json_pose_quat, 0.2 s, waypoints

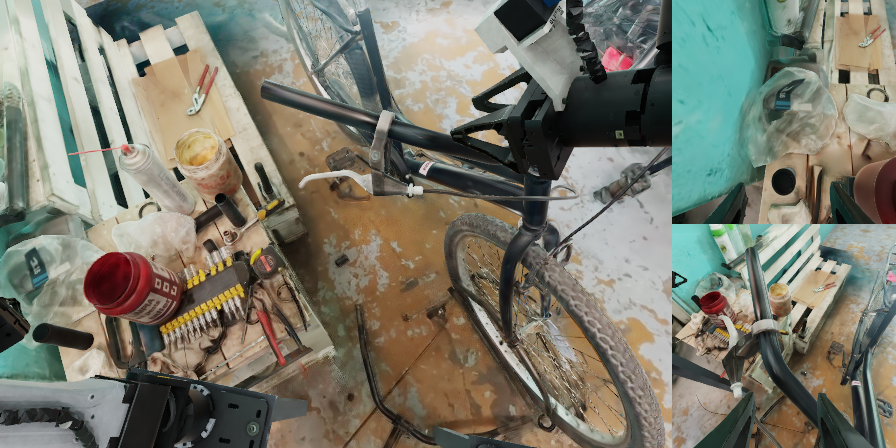R 330 -63 494, 29 77 -57, 92 -39 -6, 46. L 74 594 242, 47 56 -68, 72 -69 -7, 60. Camera 58 2 827, 38 14 -91, 18 -98 -8
{"right": {"position": [0.330, -0.063, 0.494], "rotation": [0.279, -0.747, -0.476, -0.372], "gripper": 0.046}, "left": {"position": [0.074, 0.594, 0.242], "rotation": [0.185, -0.847, -0.350, -0.354], "gripper": 0.060}}

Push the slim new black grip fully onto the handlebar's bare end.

{"right": {"position": [0.331, -0.039, 0.495], "rotation": [0.315, -0.694, -0.520, -0.385]}, "left": {"position": [0.069, 0.605, 0.212], "rotation": [0.197, -0.831, -0.361, -0.374], "gripper": 0.059}}
